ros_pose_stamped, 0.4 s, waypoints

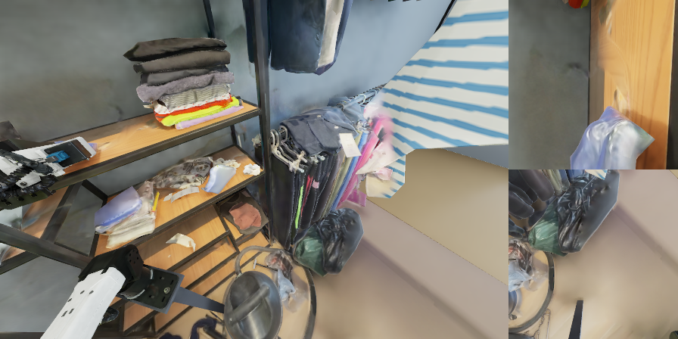R 271 -445 599, 47 0 -88, 1 -100 1, 94. L 128 456 650, 89 41 -20, -14 -18 -97, 28. Camera -4 25 768, 71 23 -67, 21 -97 -11
right_pose: {position: {x: 0.2715, y: -0.4447, z: 0.5987}, orientation: {x: 0.970, y: 0.004, z: 0.245, w: 0.002}}
right_gripper: {position: 0.0939}
left_pose: {position: {x: 0.1281, y: 0.4558, z: 0.6497}, orientation: {x: -0.676, y: 0.381, z: -0.367, w: 0.513}}
left_gripper: {position: 0.0284}

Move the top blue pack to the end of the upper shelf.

right_pose: {position: {x: 0.2715, y: -0.4447, z: 0.5989}, orientation: {x: 0.970, y: 0.003, z: 0.245, w: 0.002}}
right_gripper: {position: 0.0940}
left_pose: {position: {x: 0.1525, y: 0.5119, z: 0.6647}, orientation: {x: -0.679, y: 0.298, z: -0.335, w: 0.582}}
left_gripper: {position: 0.0227}
